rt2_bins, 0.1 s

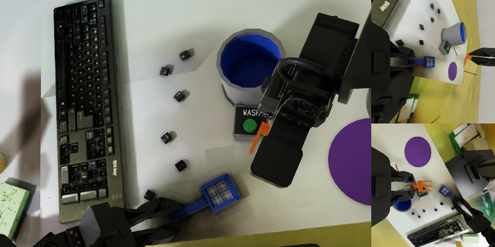R 341 -231 145, 10 20 -97, 49 84 22, 16. L 232 -34 12, 26 -73 -63, -94 -34 0, 15. Camera 117 -222 849, 31 18 -93, -9 -97 -22

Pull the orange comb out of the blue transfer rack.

0 122 122 107 119 137 127 255 128 128 127 129 129 128 157
